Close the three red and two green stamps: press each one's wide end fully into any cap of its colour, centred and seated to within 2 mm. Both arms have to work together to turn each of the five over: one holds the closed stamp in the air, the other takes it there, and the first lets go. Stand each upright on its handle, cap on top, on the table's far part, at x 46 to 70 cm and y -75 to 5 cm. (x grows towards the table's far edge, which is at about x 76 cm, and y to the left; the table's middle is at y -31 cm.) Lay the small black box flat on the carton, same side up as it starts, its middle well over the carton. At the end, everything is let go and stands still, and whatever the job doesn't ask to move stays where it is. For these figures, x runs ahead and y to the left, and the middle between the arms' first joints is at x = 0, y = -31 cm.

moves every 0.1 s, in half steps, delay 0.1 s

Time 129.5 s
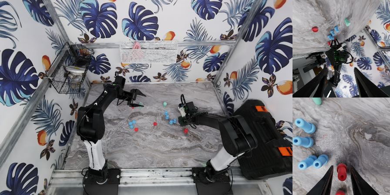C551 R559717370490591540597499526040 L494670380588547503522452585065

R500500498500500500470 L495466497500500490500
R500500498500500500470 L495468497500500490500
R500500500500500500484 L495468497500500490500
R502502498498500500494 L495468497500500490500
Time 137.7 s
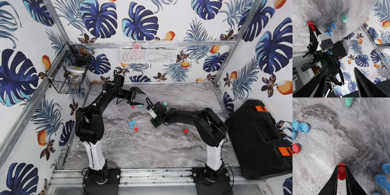C551 R508716367473590533576499565017 L496667380590543504519452585065

R502418502495514542504 L563494480
R505412505496520554500 L543484488506496499500
R502414510494520558500 L527478493508496499500
R498416511495520562490 L515476493508496499500
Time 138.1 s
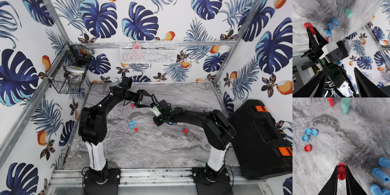C551 R510708366461587532579513560017 L505669378590544502521454586065

R496414513495520562490 L509476492508498499500
R496412513496518564504 L506480491508500499500
R495406515498518565500 L504480489508502497500
R499404516498518565500 L506480487508502497500
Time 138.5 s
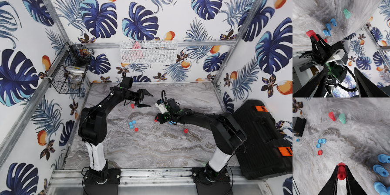C551 R511700367444576533579536551017 L506669378590544504519454586065

R501404516498518565490 L506480487508502497500
R503400518500518565490 L506482487506502497500
R503400518500516565504 L505480485506502497500
R505398517502516565500 L503480485506502497500
